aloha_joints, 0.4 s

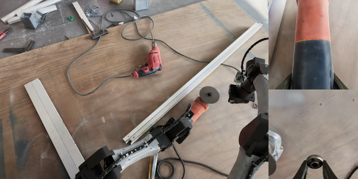R joints -22 134 125 -80 1 -5, 427 -484 101, 2 -2 -100, -29 -96 1, 27. L joints -61 142 111 -16 -9 -10, 330 -230 43, 46 -51 -73, -74 -67 0, 62. Camera 78 -15 865, 49 0 -87, -3 -100 -2
[-1.063, 2.481, 1.937, -0.282, -0.156, -0.168, 0.66, -0.381, 2.341, 2.187, -1.392, 0.010, -0.094, 0.29]

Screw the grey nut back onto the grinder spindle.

[-1.063, 2.481, 1.937, -0.282, -0.156, -0.168, 0.59, -0.181, 2.350, 2.311, -1.487, 0.039, -0.692, 0.22]
